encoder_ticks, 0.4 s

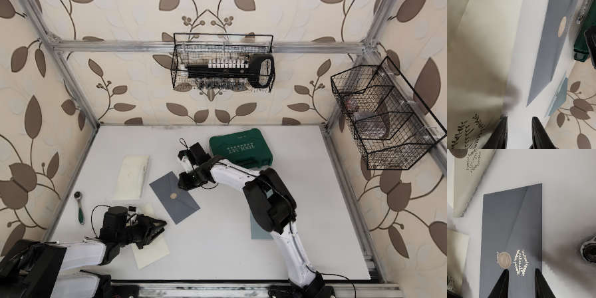R joints 41 130 98 -26 -19 15, 380 97 46, 16 59 -80, 55 -72 -42, 26. L joints -12 75 6 22 34 -69, 223 161 21, 46 -68 -57, 45 -38 81, 25. Camera -124 -58 887, 63 0 -78, 0 -100 0
2509,3526,3163,1749,1828,2223,26,1911,2896,2119,2304,2435,1265,25

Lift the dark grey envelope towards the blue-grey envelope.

2509,3526,3163,1749,1828,2223,26,1912,2894,2120,2390,2433,1267,24
